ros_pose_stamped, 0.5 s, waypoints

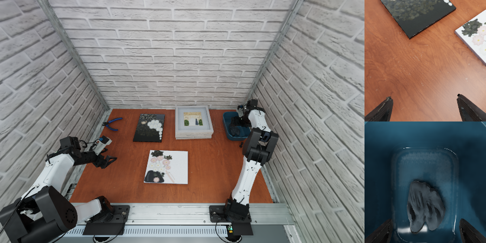R 518 -464 76, 37 1 -93, 1 -100 0, 86. L 264 343 124, 50 -38 -78, -60 -80 1, 82. Camera -45 -57 802, 63 -1 -78, 0 -100 1
right_pose: {position: {x: 0.5185, y: -0.4638, z: 0.0765}, orientation: {x: -0.982, y: -0.003, z: -0.186, w: 0.002}}
right_gripper: {position: 0.0860}
left_pose: {position: {x: 0.2644, y: 0.3426, z: 0.1237}, orientation: {x: 0.895, y: -0.297, z: 0.316, w: 0.110}}
left_gripper: {position: 0.0821}

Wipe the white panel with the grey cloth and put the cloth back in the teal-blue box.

right_pose: {position: {x: 0.4490, y: -0.4417, z: 0.1426}, orientation: {x: -0.982, y: -0.003, z: -0.190, w: 0.000}}
right_gripper: {position: 0.0936}
left_gripper: {position: 0.0822}
